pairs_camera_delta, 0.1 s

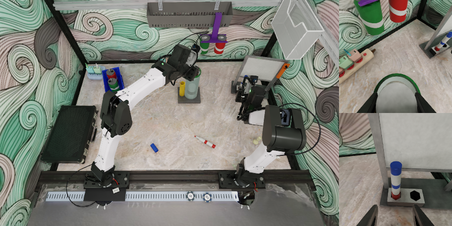R 396 -129 954, 16 -63 76, 99 13 -10, 47. L 114 -212 876, 54 -23 81, 76 55 -35, 49. Camera 876, -2 -51 -86

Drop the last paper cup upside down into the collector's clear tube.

R: position x=+0 y=+0 z=+0 rotation rx=+0.0 ry=+0.0 rz=+0.1 grip=-1 | L: position x=-2 y=-6 z=-17 rotation rx=+1.5 ry=+0.8 rz=-0.5 grip=-3
